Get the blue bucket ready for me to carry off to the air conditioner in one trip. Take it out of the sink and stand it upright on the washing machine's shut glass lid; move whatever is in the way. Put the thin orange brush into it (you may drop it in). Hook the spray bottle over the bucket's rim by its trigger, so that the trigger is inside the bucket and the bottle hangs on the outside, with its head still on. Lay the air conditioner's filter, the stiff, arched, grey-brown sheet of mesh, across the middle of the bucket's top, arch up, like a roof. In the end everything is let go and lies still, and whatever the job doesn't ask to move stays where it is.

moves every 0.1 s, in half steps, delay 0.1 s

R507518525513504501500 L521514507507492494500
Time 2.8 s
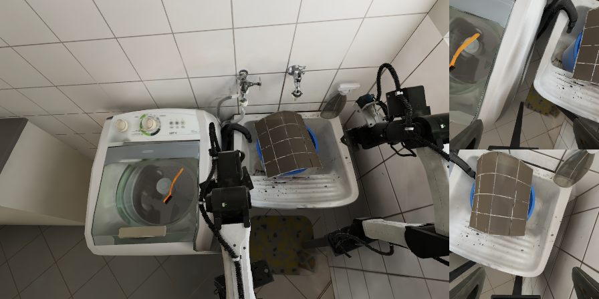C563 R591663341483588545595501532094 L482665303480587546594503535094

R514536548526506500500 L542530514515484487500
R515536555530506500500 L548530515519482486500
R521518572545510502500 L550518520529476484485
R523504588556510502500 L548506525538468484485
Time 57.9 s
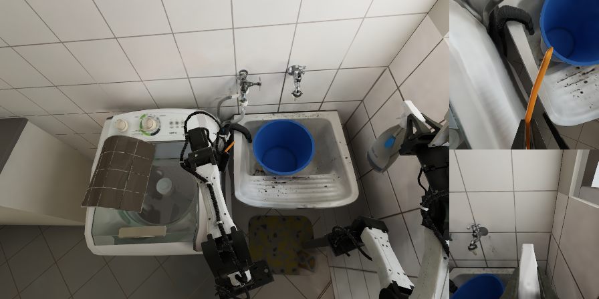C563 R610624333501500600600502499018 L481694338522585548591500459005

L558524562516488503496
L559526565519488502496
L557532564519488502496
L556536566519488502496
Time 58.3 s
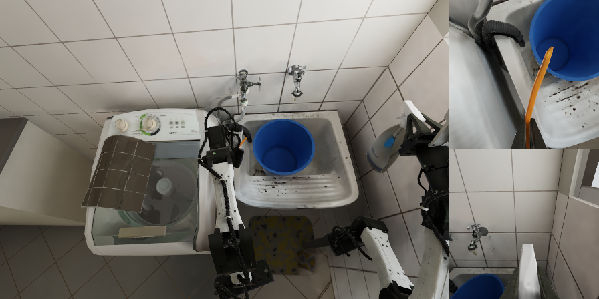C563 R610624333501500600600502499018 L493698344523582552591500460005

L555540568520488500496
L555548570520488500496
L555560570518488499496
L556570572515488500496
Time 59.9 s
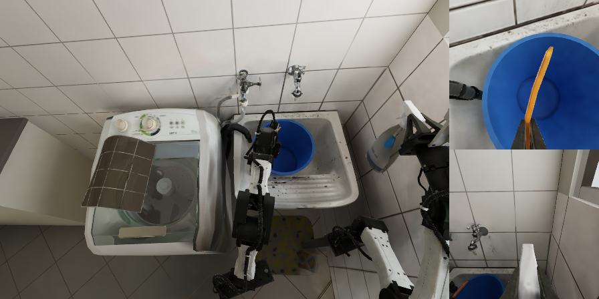C563 R610624333501500600600502499018 L531720367529566570592500461005

L519552530508490501496
L515544531510490502496
L512536532510490502496
L512534532510492502496
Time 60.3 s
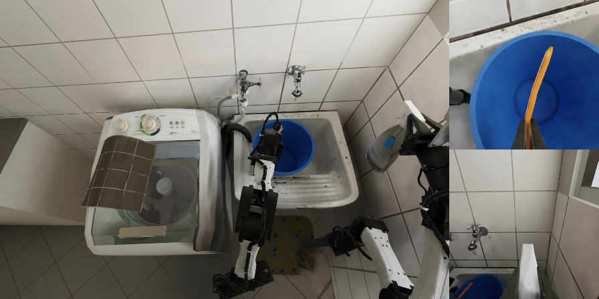C563 R610624333501500600600502499018 L534723369529565570592500462005

L513536530510492502496
L512534532510492502496
L511526531510492502496
L507522529510492502496
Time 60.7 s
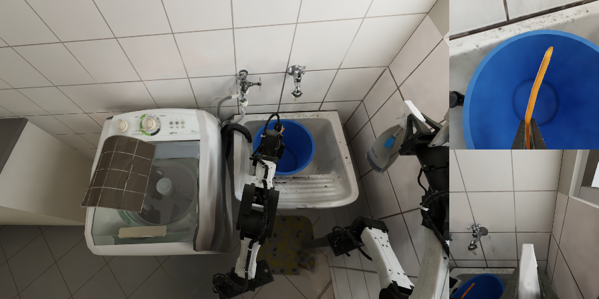C563 R610624333501500600600502499018 L536726369529565570592499462005

L503518528510492502496
L503516528510492502496
L503518528510492502496
L501518527510492502496
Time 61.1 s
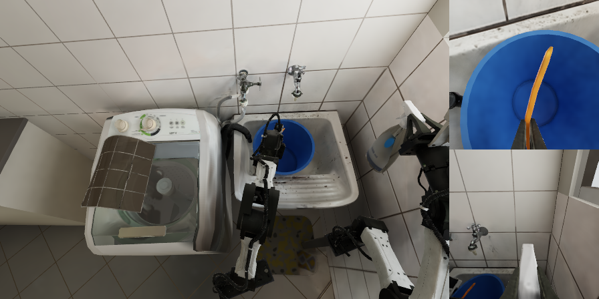C563 R610624333501500600600502499018 L536726370529564571593500463005

L501518522507494503496
L500508515505496502496
L501496512506496501496
L500488509507498499496
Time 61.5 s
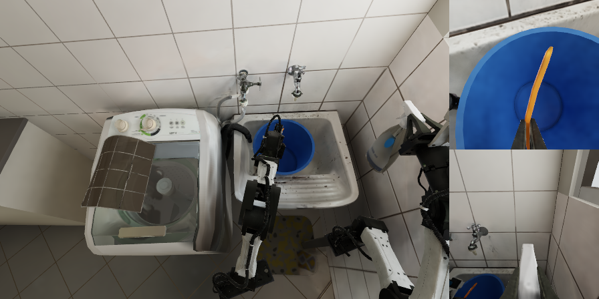C563 R610624333501500600600502499018 L536729372526563573594502465004

L502492505
hold
hold
L500504496
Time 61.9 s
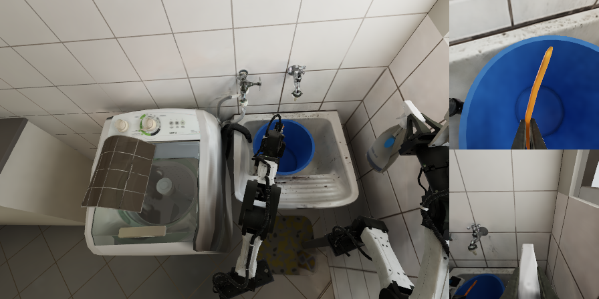C563 R610624333501500600600502499018 L536728373526561575594502466004

L500504496
L500504496
L500504496
L500504496
L500502496
L500502496
L500504496
L500502496
L500502496
L499504497
L499504497
L497504497497500501532
L499502497497500501532
L499502497497500501522
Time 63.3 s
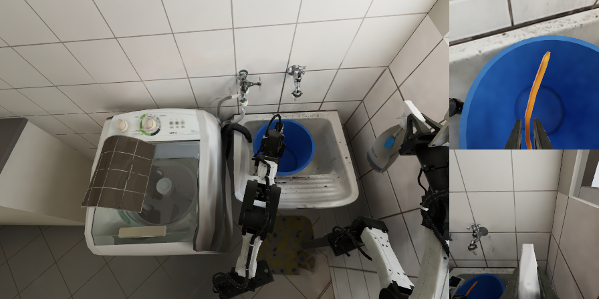C563 R610624333501500600600502499018 L536728373526561575594502466035

L499502497
L499502497
L499502497
L499502497
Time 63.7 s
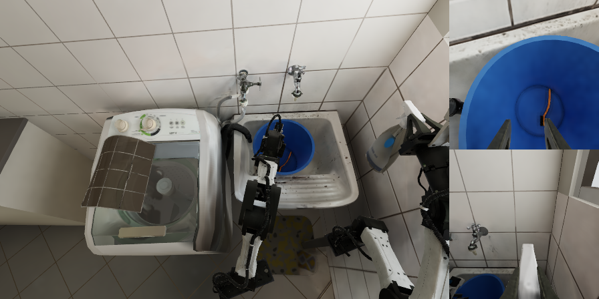C563 R610624333501500600600502499018 L536728373526561575594502466035

hold
L509494475501514503500
L516488453505528504500
L523482432508540506505
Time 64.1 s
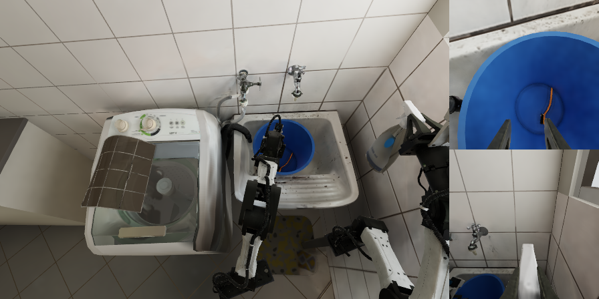C563 R610624333501500600600502499018 L536732370526565572593503463035

L535454430516550503505
L543428442524554500508
L547420446529556498506
L546430444529558498509
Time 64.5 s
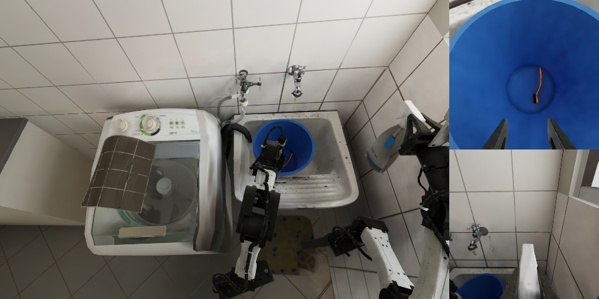C563 R610624333501500600600502499018 L538732356538567564583505445044

L547444438529558499506
L547454438528558501507
L549458438528558501500
L553466444529556499500
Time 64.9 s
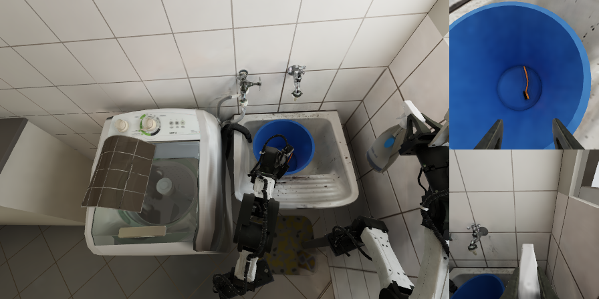C563 R610624333501500600600502499018 L542731346551565556567510427053

L553472453529552499500
L546476465527544499500
L541478476525538498500
L535480485523532497500
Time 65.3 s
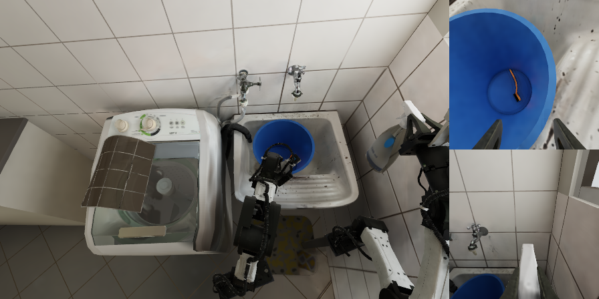C563 R610624333501500600600502499018 L547733339560563549552516416053

L532484488521526496500
L528492486517524496500
L526496485515522496500
L525500487512520497500
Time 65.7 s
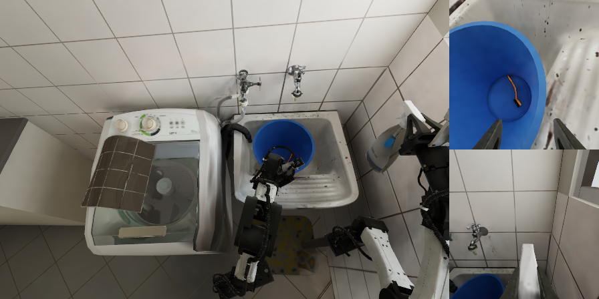C563 R610624333501500600600502499018 L550732338563561547544521413053

L523506486511520496500
L523510486508518497500
L519510486506516496500
L516512488504512495500
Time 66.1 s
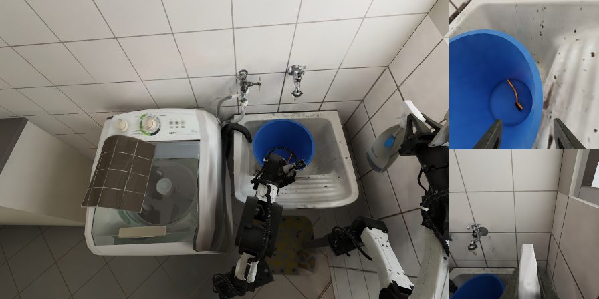C563 R610624333501500600600502499018 L551732337565560547540525412053

L514510489504510495500
L513508490502510495500
L513508490502510495500
L513508490502510496500
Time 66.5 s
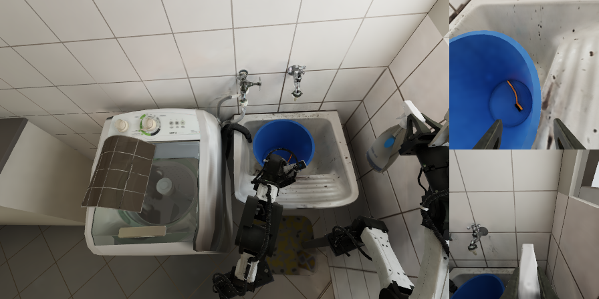C563 R610624333501500600600502499018 L552732337566559546539525412053

L510508491502508496500
L507504494501506498500
L503500497
hold
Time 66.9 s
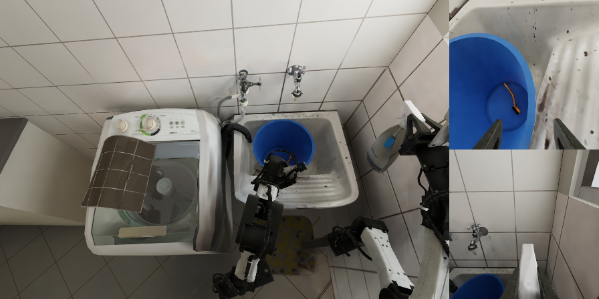C563 R610624333501500600600502499018 L553733336569558544536525410053

hold
hold
hold
L519520512498498499494
L541538522498498499494
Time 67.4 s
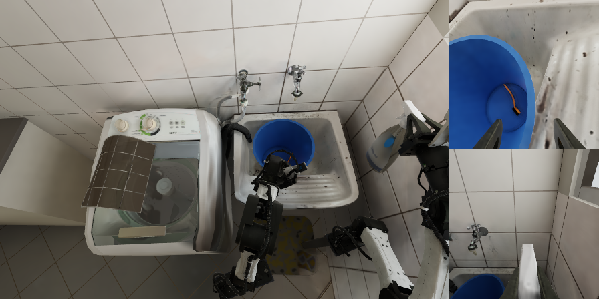C563 R610624333501500600600502499018 L554734336569558544536525410052

L550546531498498499494
L548532541
L533508549507492499500
L523500547507490499500
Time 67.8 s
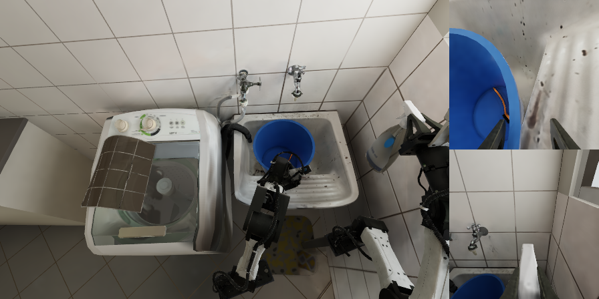C563 R610624333501500600600502499018 L562743336571559539532522408046

L515498541505490498500
L509496534504490500500
L506494531504490500500
L504492530504490500500
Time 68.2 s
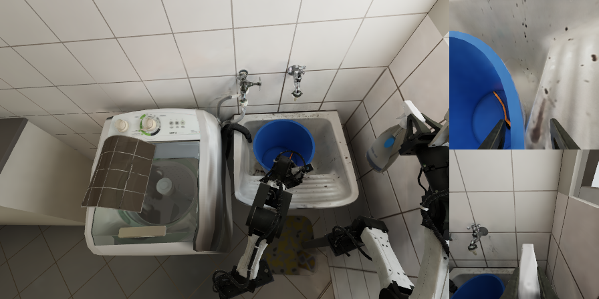C563 R610624333501500600600502499018 L564745338571559539533522408046

L502490529504490500460
L499490528504490502460
L501490518500492500474
L501498503496496500486
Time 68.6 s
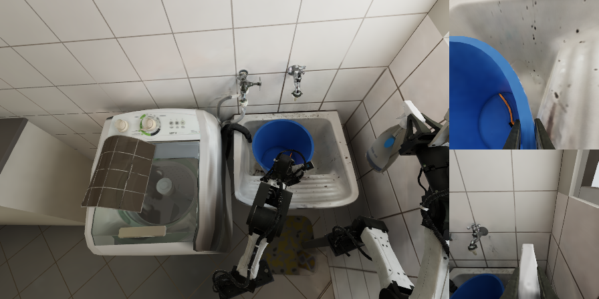C563 R610624333501500600600502499018 L564744342570557544535526410015

L501500503497498501486
L501500503497498501486
hold
hold
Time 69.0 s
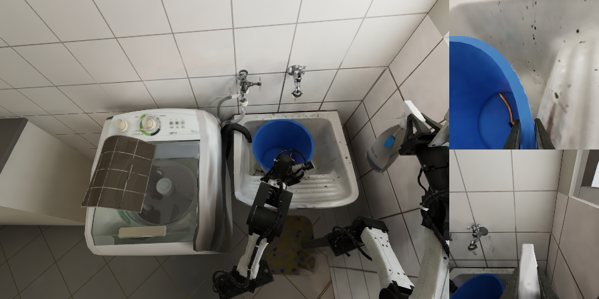C563 R610624333501500600600502499018 L564744342569557544535526410015

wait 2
L498488495500498500490
L498478490504498500490
L493444477513498501490
L489412465520498500490
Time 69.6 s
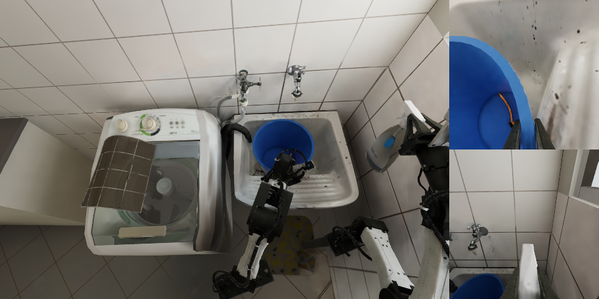C563 R610624333501500600600502499018 L564744341569558544536526410015

L484370447529498499490
L500500500500500500490
L500500500
L513534510492504499490
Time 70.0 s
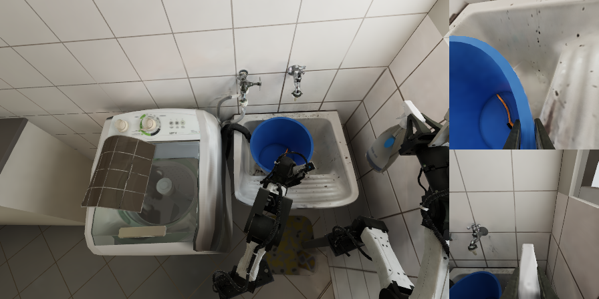C563 R610624333501500600600502499018 L563740342567557548539528412015

L502522496
L501496494
L501496494
L501480498
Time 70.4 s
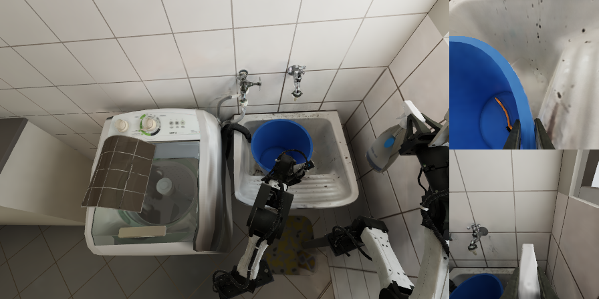C563 R610624333501500600600502499018 L563743342566558547539527412015

L501466503
L500438504
L502412505
L500388504
L499368506506504496490
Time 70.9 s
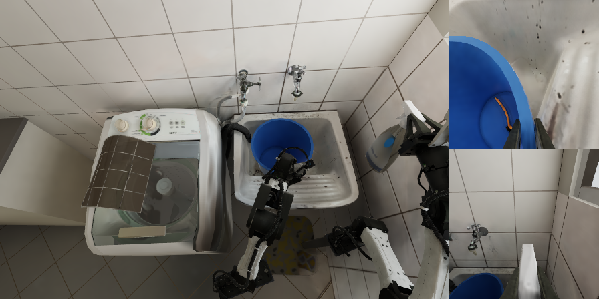C563 R610624333501500600600502499018 L563740342566561545538525411015

L501384507509502495490
L502406510511502494490
L501426512513502495490
L501434512514504493490
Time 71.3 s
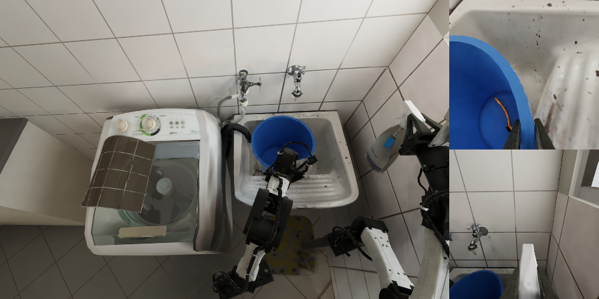C563 R610624333501500600600502499018 L563734342565562543538523410015

L501434512514504493490
L501434512514504493490
L501438512514502493490
L503444512514502493490
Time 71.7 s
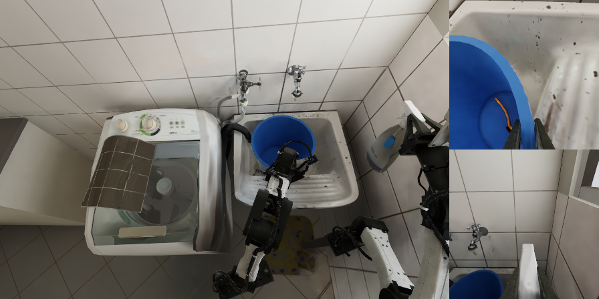C563 R610624333501500600600502499018 L563731341566562543537523410015

L505458513513502495490
L504472515512502497490
L504480517513502499490
L503482519513500499490
